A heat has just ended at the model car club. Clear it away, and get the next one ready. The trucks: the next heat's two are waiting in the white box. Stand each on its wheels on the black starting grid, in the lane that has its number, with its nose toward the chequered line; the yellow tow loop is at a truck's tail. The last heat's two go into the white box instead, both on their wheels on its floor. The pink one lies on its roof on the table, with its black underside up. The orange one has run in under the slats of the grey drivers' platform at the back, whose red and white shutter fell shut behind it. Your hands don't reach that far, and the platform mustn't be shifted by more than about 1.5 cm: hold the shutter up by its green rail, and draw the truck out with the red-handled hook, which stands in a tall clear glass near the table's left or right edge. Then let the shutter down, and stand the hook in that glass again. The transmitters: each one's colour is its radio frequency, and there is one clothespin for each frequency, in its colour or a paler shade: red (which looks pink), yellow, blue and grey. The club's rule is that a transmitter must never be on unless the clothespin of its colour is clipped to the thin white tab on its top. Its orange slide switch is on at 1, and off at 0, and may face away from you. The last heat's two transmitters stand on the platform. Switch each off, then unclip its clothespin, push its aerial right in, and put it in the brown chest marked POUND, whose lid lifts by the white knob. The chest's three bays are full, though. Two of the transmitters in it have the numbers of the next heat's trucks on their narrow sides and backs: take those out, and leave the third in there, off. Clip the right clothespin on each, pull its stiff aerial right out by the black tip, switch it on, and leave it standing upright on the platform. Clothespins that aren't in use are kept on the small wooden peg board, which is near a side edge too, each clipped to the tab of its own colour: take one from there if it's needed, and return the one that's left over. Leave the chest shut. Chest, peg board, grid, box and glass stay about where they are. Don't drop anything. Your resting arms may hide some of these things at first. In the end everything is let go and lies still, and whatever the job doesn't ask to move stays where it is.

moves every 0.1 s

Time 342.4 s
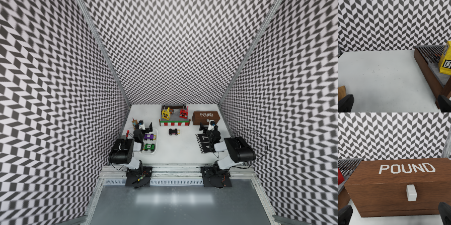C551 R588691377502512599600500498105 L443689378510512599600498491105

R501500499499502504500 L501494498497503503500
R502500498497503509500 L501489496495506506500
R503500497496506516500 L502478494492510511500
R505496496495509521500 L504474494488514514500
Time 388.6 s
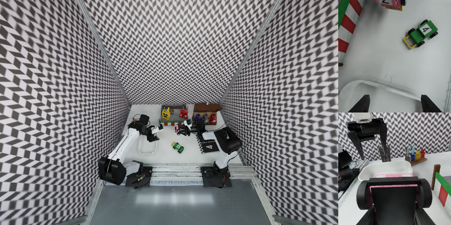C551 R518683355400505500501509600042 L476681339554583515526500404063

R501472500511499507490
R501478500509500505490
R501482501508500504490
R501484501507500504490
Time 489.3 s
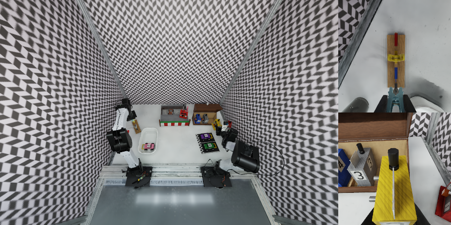C551 R617698374500537593600501500034 L411681382484594530588500547018

R500499543
R502500542
R503503538
R502503536
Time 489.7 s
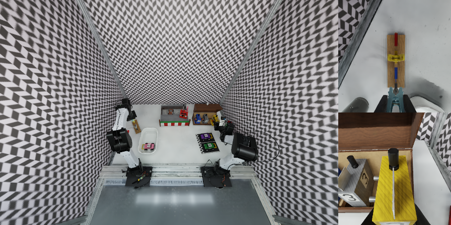C551 R617699387500537593600500500034 L411681382484594530588500547018

R502504530
R501504525
R501504521
R500504519
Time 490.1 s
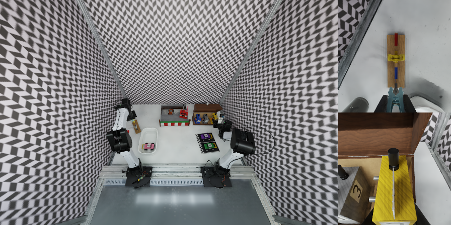C551 R618701394501537593600500499034 L411681382484594530588500547018

R499502514
R499500509
R499499506
R499499505
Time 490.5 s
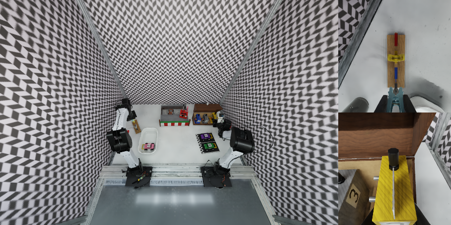C551 R618702396501537593600500498034 L411681382484594530588500547018

R498503505
R498507504
R498510503
R499511502
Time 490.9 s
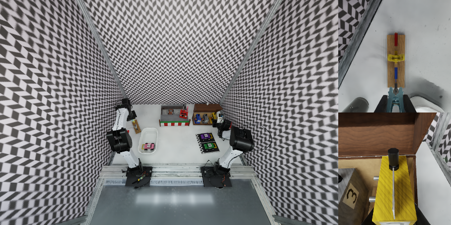C551 R618704396501537593600500498034 L411681382484594530588500547018

R499510501
R498511500
R498509499
R498510499
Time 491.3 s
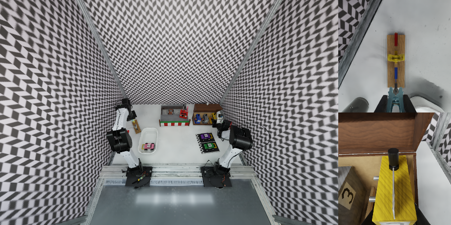C551 R618705397502536593600500498034 L411681382484594530588500547018

R498512498
R497512497
R497514496
R497514496
